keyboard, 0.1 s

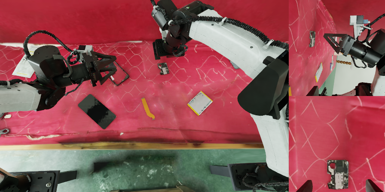R 91 484 406, -7 95 31, 98 2 18, 68. L -106 412 305, 88 18 45, 13 -98 14, 52. Camera 554, 1 91 41, 100 -1 0

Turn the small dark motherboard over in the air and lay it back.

R> f1 L> a3 w6 l2
